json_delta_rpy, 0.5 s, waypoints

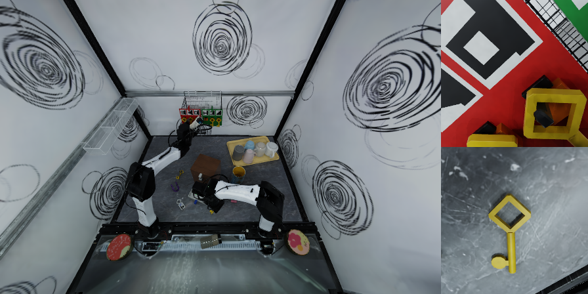R 114 -27 83, 0 1 -100, -64 -77 0, 46. L 565 121 323, 100 -2 -4, -4 -69 -72, 46. Camera -121 -57 892, 64 -1 -77, -1 -100 1

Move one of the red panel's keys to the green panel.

{"right": {"position": {"x": -0.3, "y": 0.2, "z": 0.1}}, "left": {"position": {"x": -49.5, "y": -29.1, "z": 13.7}, "rotation": {"roll": -0.3, "pitch": -1.3, "yaw": -0.3}}}
